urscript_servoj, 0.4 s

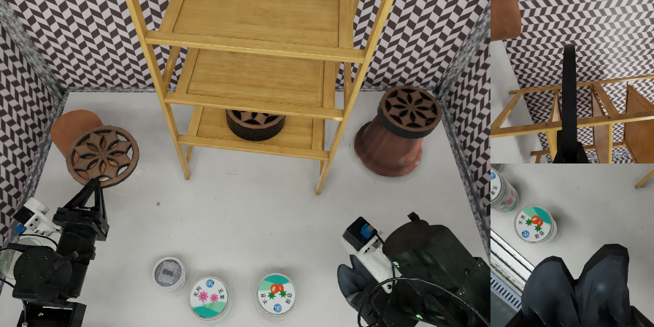R joints 46 51 73 -86 2 4, 120 -189 264, 31 28 -91, 67 -75 0, 73. L joints -4 42 8 37 1 -84, 304 283 232, 100 -8 4, -5 -9 99, 9. Camera 2 -8 830, 51 1 -86, 1 -100 -1
servoj([0.8056, 0.8919, 1.2729, -1.5051, 0.0375, 0.0616]) # right
rq_move(57) # right
servoj([-0.0620, 0.7417, 0.1467, 0.6521, 0.0164, -1.4649]) # left
rq_move(230) # left

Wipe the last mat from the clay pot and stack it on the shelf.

servoj([0.7881, 0.9393, 1.2891, -1.4983, 0.0281, 0.0462]) # right
rq_move(168) # right
servoj([-0.3944, 0.5587, 0.1309, 0.4547, -0.1548, -1.3846]) # left
rq_move(255) # left
